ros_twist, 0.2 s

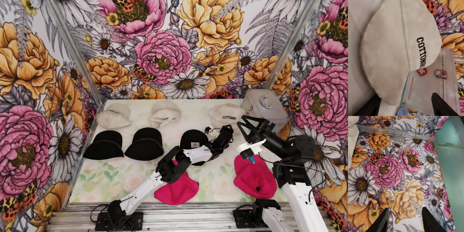R 250 -195 380, 66 73 16, -20 -4 98, 48. L 449 -263 41, 81 -51 -29, 24 -15 96, 70. Camera -133 58 866, 65 0 -76, -2 -100 -1

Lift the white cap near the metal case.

right_twist: {linear: {x: 0.000, y: 0.000, z: 0.000}, angular: {x: 0.00, y: 0.00, z: 0.00}}
right_gripper: {position: 0.048}
left_twist: {linear: {x: 0.021, y: -0.018, z: 0.005}, angular: {x: -0.01, y: 0.02, z: -0.03}}
left_gripper: {position: 0.070}
